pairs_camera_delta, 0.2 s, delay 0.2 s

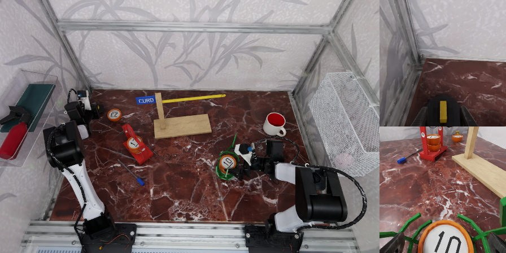R 168 140 942, -89 -6 45, 32 -78 54, 95. L -481 -109 1119, -6 -59 81, 100 -5 4, 35. Camera 945, 1 -57 -82

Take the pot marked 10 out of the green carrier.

R: position x=-2 y=+1 z=-1 rotation rx=+0.0 ry=+0.0 rz=+0.1 grip=+1 | L: position x=+0 y=+0 z=+0 rotation rx=-0.1 ry=+0.1 rz=+0.0 grip=+1
